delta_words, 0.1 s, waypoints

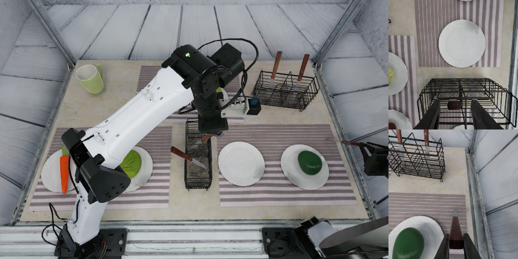R 495 544 239, 0 53 85, 100 -2 1, 16. L 69 500 275, 32 95 0, 0 0 -100, 39. Camera 712, 0 88 47, 100 0 0

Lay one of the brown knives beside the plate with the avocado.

R left 3 down 12 near 5 tipnear 2 tipleft 2 close 5 L right 1 down 2 tipaway 0 open 1
